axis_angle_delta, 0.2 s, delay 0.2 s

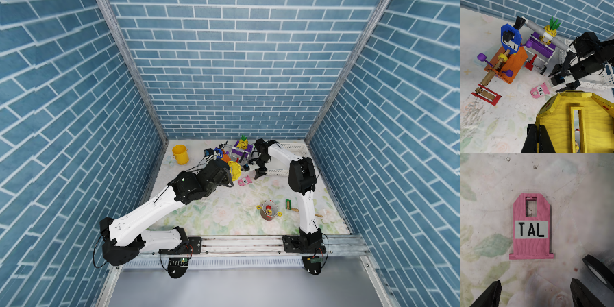R 390 -86 54, -13 35 -93, 91 41 2, 72. L 230 102 310, 74 -26 -62, -2 -93 37, 4. Camera -138 74 864, 65 -1 -76, -1 -100 1

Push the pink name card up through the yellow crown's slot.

right position: -0.5 0.2 -0.3; rotation: 0.33 0.94 -0.03 1.6; gripper: 7.3
left position: 0.0 0.0 0.0; gripper: 0.0
